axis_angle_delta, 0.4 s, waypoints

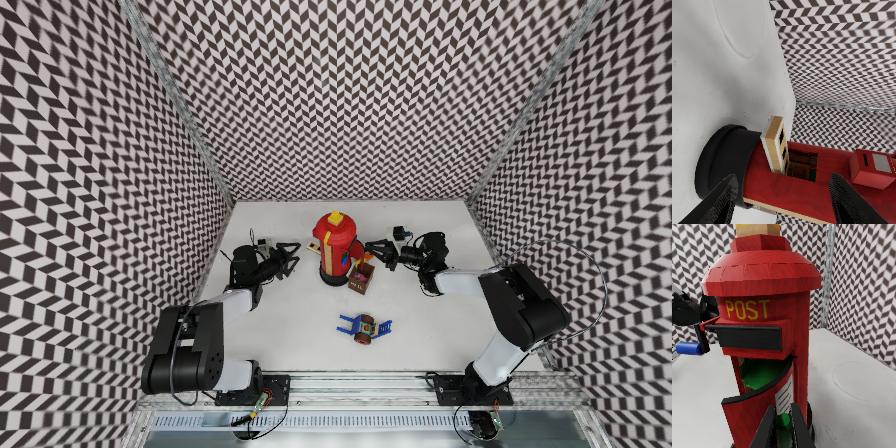R 356 -33 187, 25 97 1, 97 -25 0, 11. L 370 207 131, 68 -69 -26, 18 -18 97, 66. Camera -44 66 797, 63 1 -78, 0 -100 -1

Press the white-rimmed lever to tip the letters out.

right position: -1.5 1.3 0.0; rotation: -0.95 0.17 -0.28 0.6; gripper: 0.6
left position: 0.0 0.0 0.0; gripper: 6.6
